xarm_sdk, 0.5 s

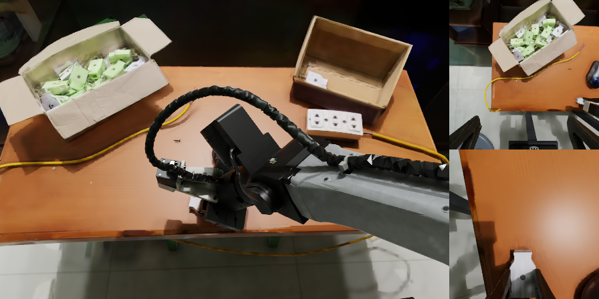R 222 24 24, 10 48 -87, 98 -21 0, 26. L 274 277 303, 45 0 -89, 2 -100 1, 93. Camera 54 5 553, 45 -3 -89, -3 -100 2
right.set_servo_cartesian([222.0, 23.7, 24.3, -179.8, -29.5, 77.6])
right.set_gripper_position(237)
left.set_servo_cartesian([274.0, 276.6, 302.6, 179.1, -26.7, 1.6])
left.set_gripper_position(850)

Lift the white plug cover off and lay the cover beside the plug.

right.set_servo_cartesian([236.0, 15.0, 26.6, -179.8, -29.6, 77.6])
right.set_gripper_position(185)
left.set_servo_cartesian([274.1, 276.6, 302.6, 179.1, -26.7, 1.6])
